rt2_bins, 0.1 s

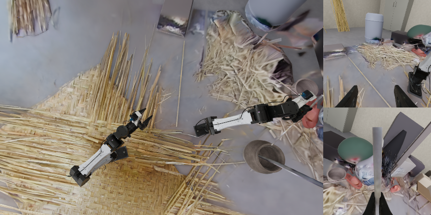R -43 -703 635, -17 -98 -10, -87 10 49, 7. L 175 31 437, 44 -89 -9, -89 -45 10, 54. Camera 2 -7 1480, 17 -5 -98, -27 -96 0

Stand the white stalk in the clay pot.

0 128 128 128 128 128 128 255 128 128 128 128 128 128 108
